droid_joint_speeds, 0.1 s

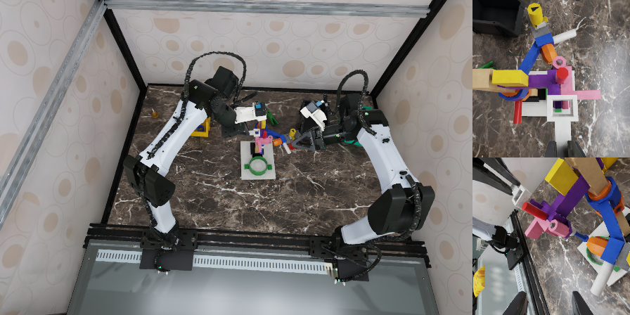R joints 8 88 82 -69 -60 -26, 281 -121 270, 1 87 -48, 66 -37 -65, 36. L joints -31 101 112 -77 27 51, 302 44 288, 8 -57 -82, -100 -8 -4, 11. Camera -156 48 978, 46 3 -89, 5 -100 0

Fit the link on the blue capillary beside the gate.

[0.00, 0.00, 0.00, 0.00, 0.00, 0.00, 0.61, 0.00, 0.01, 0.03, -0.01, 0.00, 0.00, 1.00]
